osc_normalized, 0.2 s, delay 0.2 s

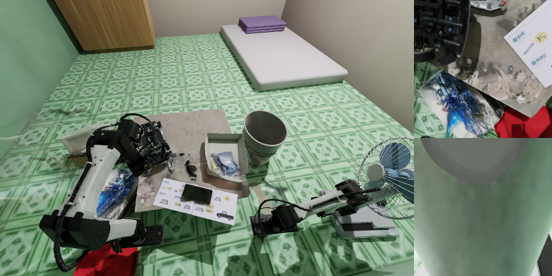R 70 -824 -90, 1 -97 -22, -100 -1 0, 51. L 247 272 235, 20 -2 -98, -85 -51 -17, 93. Camera -117 8 849, 62 -4 -79, -8 -100 -1

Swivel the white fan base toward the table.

[-0.024, -0.016, 0.003, -0.020, -0.011, -0.028, -0.93, 0.000, 0.000, 0.000, 0.000, 0.000, 0.000, -0.99]
